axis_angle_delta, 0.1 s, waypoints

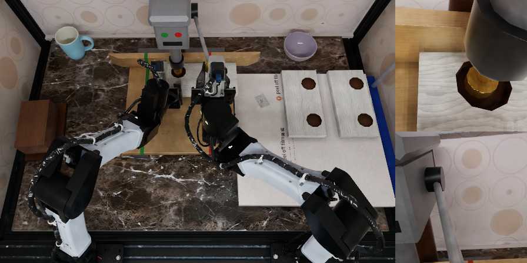R 435 -39 301, 100 3 2, 3 -100 -6, 32. L 497 82 121, 86 -19 -47, -12 -98 18, 60. Camera -6 -15 942, 39 1 -92, 0 -100 -1

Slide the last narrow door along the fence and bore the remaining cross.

right position: 0.8 0.3 -7.5; rotation: -0.55 0.75 0.38 7.6; gripper: 0.0
left position: -0.4 1.4 -2.7; rotation: 0.78 0.51 0.37 4.4; gripper: 6.0
